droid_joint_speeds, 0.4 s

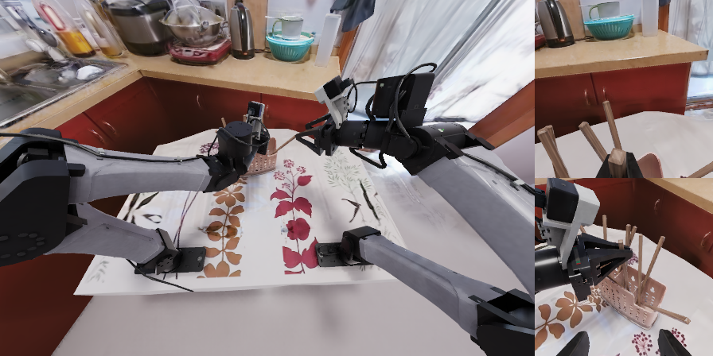R joints 11 51 56 -32 -35 -17, 256 -122 309, 58 72 -38, 78 -63 -1, 52. L joints -51 86 45 35 -33 2, 353 0 251, 95 -30 -8, -31 -95 -10, 8. Camera -74 -2 563, 58 -4 -82, -4 -100 3

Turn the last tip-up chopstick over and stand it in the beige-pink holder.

[0.00, 0.00, 0.00, 0.00, 0.00, 0.00, 0.43, 0.00, 0.00, 0.00, 0.00, 0.00, 0.00, 1.00]
